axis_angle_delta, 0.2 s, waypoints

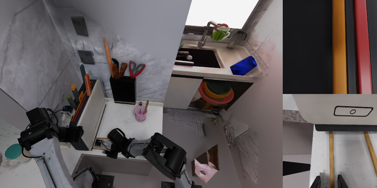R 168 211 14, -1 72 -69, 100 1 0, 26. L 176 322 233, 45 0 -89, 3 -100 1, 80. Camera -50 -3 851, 62 3 -78, 9 -100 3

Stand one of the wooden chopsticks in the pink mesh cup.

right position: 0.1 -0.9 -0.8; rotation: -0.96 0.02 -0.27 1.8; gripper: 0.0
left position: 1.7 0.2 2.5; rotation: 0.29 -0.94 -0.20 7.6; gripper: 3.9
